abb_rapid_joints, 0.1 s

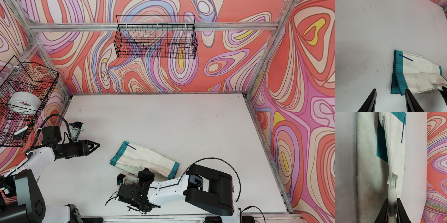R joints 78 111 61 -18 54 -13, 209 41 57, 83 5 -56, 55 -19 81, 11. L joints 17 80 42 -26 45 12, 314 283 109, 52 -57 -64, -25 -81 53, 40. Camera -123 -55 887, 63 0 -77, -1 -100 0
T_ROB_R: MoveAbsJ [78.5,111.5,60.8,-18.4,53.6,-12.9], vmax, fine, tool0;
T_ROB_R: g_MoveTo 11.0;
T_ROB_L: MoveAbsJ [17.5,80.2,42.4,-25.7,44.7,11.8], vmax, fine, tool0;
T_ROB_L: g_MoveTo 40.1;

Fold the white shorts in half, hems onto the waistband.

T_ROB_R: MoveAbsJ [79.6,112.3,62.2,-20.9,54.0,-10.6], vmax, fine, tool0;
T_ROB_R: g_MoveTo 0.0;
T_ROB_L: g_MoveTo 40.4;
